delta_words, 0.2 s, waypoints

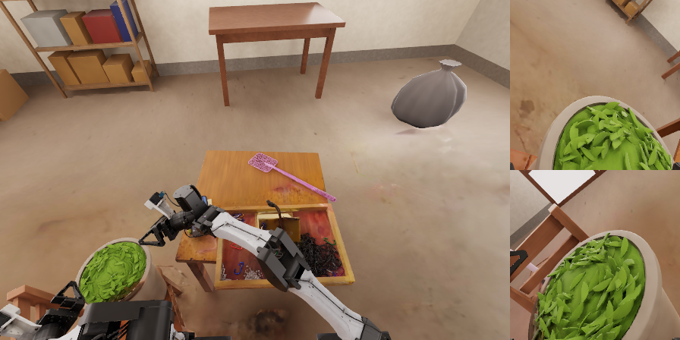R -350 666 337, -92 27 -27, -6 60 80, 90. L -518 657 149, -42 34 84, 62 -56 54, 94. Camera 827, -1 73 68, 100 1 0

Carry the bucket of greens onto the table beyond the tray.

R left 9 up 5 near 12 ccw 2 tipleft 2 open 1 L right 10 down 2 away 4 tipaway 2 cw 2 tipright 2 open 1
